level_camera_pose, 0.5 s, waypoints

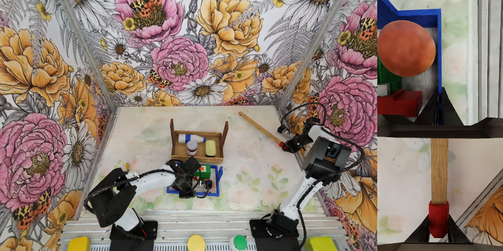R 551 843 521, -12 96 25, 78 -6 62, 30. L 22 850 272, 36 93 -8, -4 -7 -100, 5. Camera 889, 0 78 63, 100 0 0
R638711380488596525578494562030 L505712318536593492496493400005

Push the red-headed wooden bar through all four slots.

R639694382499580560560452564000 L508690321542591497494499400000
